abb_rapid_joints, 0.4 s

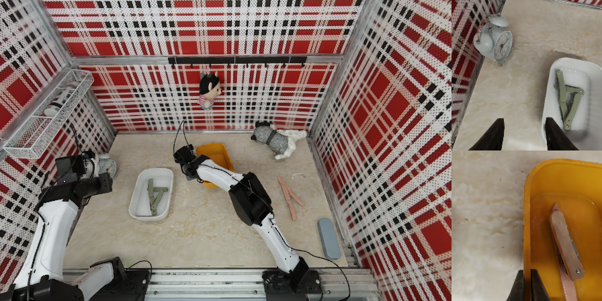R joints 46 136 115 -40 24 21, 445 57 75, 58 4 -81, 28 -95 15, 6. L joints 15 62 59 -47 2 2, 288 379 225, 61 13 -78, 21 -98 0, 42. Camera -120 -73 902, 64 0 -77, 0 -100 0
T_ROB_R: MoveAbsJ [45.7,136.2,114.9,-40.3,24.3,21.4], vmax, fine, tool0;
T_ROB_R: g_MoveTo 5.6;
T_ROB_L: MoveAbsJ [15.3,61.9,58.7,-47.2,1.7,2.3], vmax, fine, tool0;
T_ROB_L: g_MoveTo 42.0;

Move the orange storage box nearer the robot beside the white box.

T_ROB_R: MoveAbsJ [54.3,136.6,120.0,-52.2,35.9,42.1], vmax, fine, tool0;
T_ROB_R: g_MoveTo 0.0;
T_ROB_L: g_MoveTo 42.5;
